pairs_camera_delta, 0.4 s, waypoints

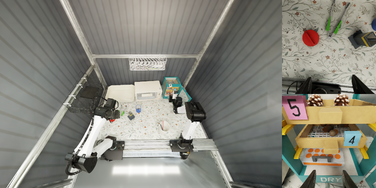R 367 15 981, 0 -62 79, 100 -1 -1, 43. L -230 192 720, -4 35 94, 98 -14 10, 60. Camera 882, -1 -63 -77

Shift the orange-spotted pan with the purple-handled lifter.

R: position x=+2 y=-5 z=-22 rotation rx=+3.2 ry=+0.0 rz=-0.1 grip=+1 | L: position x=+0 y=+0 z=+0 rotation rx=-0.1 ry=+0.0 rz=+0.0 grip=-1
